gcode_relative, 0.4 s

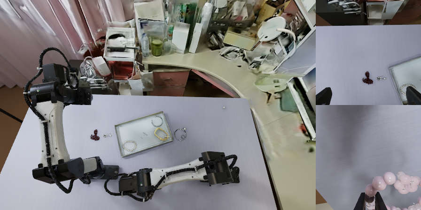R -61 49 85, 0 -1 -100, 97 -25 0, 13. L 276 361 313, 47 2 -88, 1 -100 -2, 94. Camera -107 14 967, 48 0 -88, 3 -100 1

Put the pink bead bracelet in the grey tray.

T1 G91 G1 X66.4 Y17.5 Z0.8 A0.0 B-0.3 C-8.2 S0.0
